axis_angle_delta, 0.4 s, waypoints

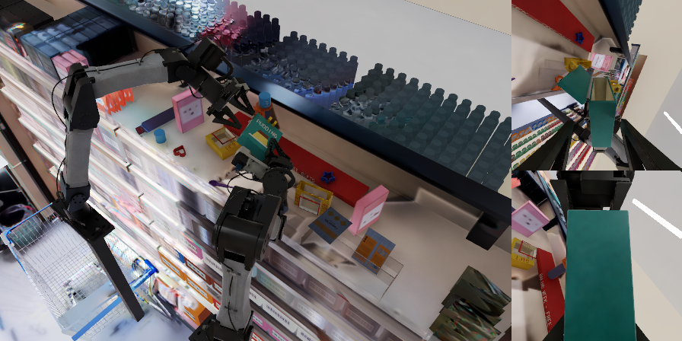R 417 -69 247, 70 69 17, 26 -47 84, 36. L 422 25 288, 19 -83 -53, 28 -47 84, 64. Camera -190 -532 1023, 50 42 -75, 64 -77 0

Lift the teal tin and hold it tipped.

right position: 0.0 0.0 -0.6; rotation: -0.48 0.86 0.19 0.7; gripper: 0.0
left position: -0.3 0.0 0.6; rotation: -0.08 -0.98 0.19 0.8; gripper: 6.4
